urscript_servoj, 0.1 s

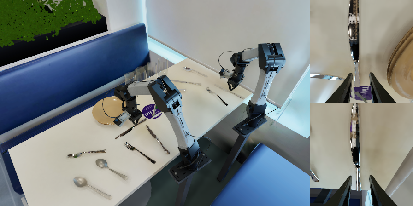R joints -29 101 61 -49 0 -43, 261 -375 37, 1 -1 -100, 24 -97 1, 40. L joints 15 121 88 -58 0 -84, 380 328 34, -1 0 -100, 99 16 -1, 39. Camera -283 630 901, 59 -40 -71, -56 -83 0
servoj([-0.5041, 1.7615, 1.0605, -0.8574, 0.0034, -0.7452]) # right
rq_move(143) # right
servoj([0.2576, 2.1124, 1.5412, -1.0075, 0.0039, -1.4727]) # left
rq_move(147) # left

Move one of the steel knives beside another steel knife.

servoj([-0.5093, 1.7655, 1.0167, -0.8171, 0.0025, -0.7532]) # right
rq_move(147) # right
servoj([0.2679, 2.1068, 1.4927, -0.9657, -0.0020, -1.4537]) # left
rq_move(149) # left
